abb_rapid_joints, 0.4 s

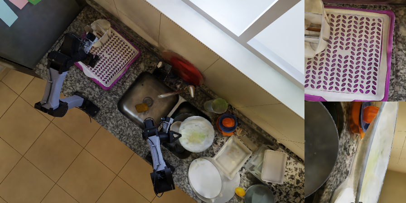R joints 52 83 46 -78 65 29, 215 -276 291, 61 -69 -39, 24 -31 92, 3. L joints 14 76 100 -85 7 10, 272 360 458, 49 1 -87, 4 -100 1, 92. Camera 208 -82 1473, 6 4 -100, 62 -79 0
T_ROB_R: MoveAbsJ [52.1,83.3,46.4,-77.5,65.1,28.7], vmax, fine, tool0;
T_ROB_R: g_MoveTo 3.3;
T_ROB_L: MoveAbsJ [13.5,75.7,99.7,-84.7,7.0,10.0], vmax, fine, tool0;
T_ROB_L: g_MoveTo 92.0;

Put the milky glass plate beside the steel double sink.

T_ROB_R: MoveAbsJ [81.8,84.9,46.6,-82.0,66.8,32.9], vmax, fine, tool0;
T_ROB_R: g_MoveTo 0.0;
